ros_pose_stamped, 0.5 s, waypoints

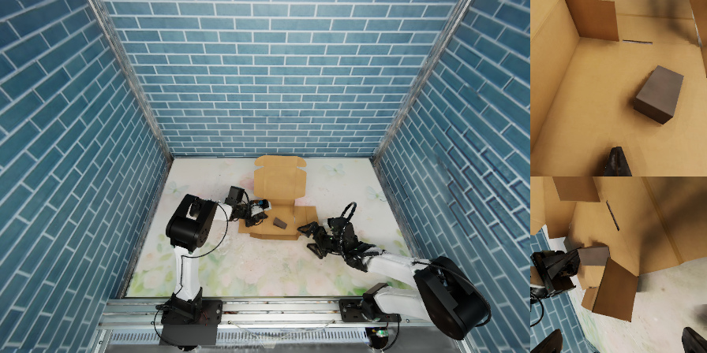R 247 -106 61, 46 66 -60, -38 -46 -80, 91. L 368 53 15, 15 -81 -57, -99 -16 -4, 0. Camera -121 66 888, 64 -1 -77, -1 -100 1
right_pose: {position: {x: 0.2465, y: -0.1064, z: 0.0612}, orientation: {x: -0.846, y: 0.288, z: -0.123, w: 0.431}}
right_gripper: {position: 0.0910}
left_pose: {position: {x: 0.3679, y: 0.0527, z: 0.0153}, orientation: {x: 0.668, y: -0.582, z: 0.363, w: 0.288}}
left_gripper: {position: 0.0000}

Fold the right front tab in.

right_pose: {position: {x: 0.2506, y: -0.1023, z: 0.0715}, orientation: {x: -0.839, y: 0.277, z: -0.138, w: 0.447}}
right_gripper: {position: 0.0922}
left_pose: {position: {x: 0.3589, y: 0.0617, z: -0.0117}, orientation: {x: 0.695, y: -0.580, z: 0.325, w: 0.274}}
